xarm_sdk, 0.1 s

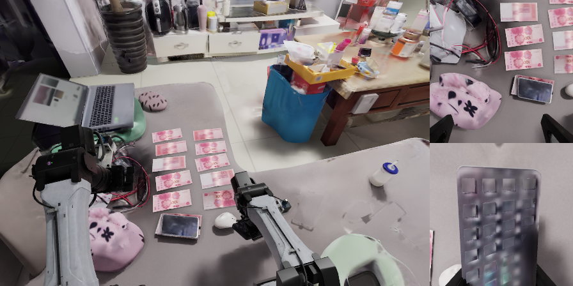R 210 -189 99, 12 -26 -96, -97 -26 -5, 56. L 273 229 300, 45 1 -89, 4 -100 1, 95. Camera -103 -42 831, 70 -2 -72, -6 -100 -2
right.set_servo_cartesian([210.1, -189.2, 99.1, -177.2, -16.5, -75.9])
right.set_gripper_position(507)
left.set_servo_cartesian([273.4, 228.7, 299.5, 179.2, -27.0, 2.5])
left.set_gripper_position(850)

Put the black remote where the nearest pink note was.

right.set_servo_cartesian([188.2, -170.8, 91.2, -180.8, -19.0, -79.0])
right.set_gripper_position(412)
left.set_servo_cartesian([273.4, 228.7, 299.7, 179.2, -27.0, 2.4])
